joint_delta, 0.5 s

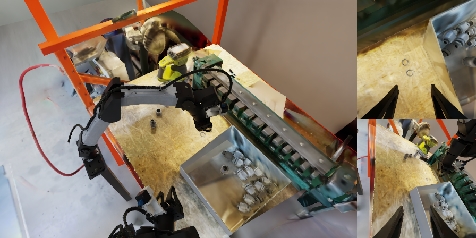R joints -19 44 31 -46 -64 -95, 198 -138 186, 51 78 -38, 78 -23 58, 46. L joints -21 127 114 -52 0 0, 498 36 127, 41 -16 -90, -36 -93 0, 57. Camera 137 -301 875, 30 47 -83, 85 -52 1

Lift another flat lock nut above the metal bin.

R500500500500500500501 L522481382619501498501
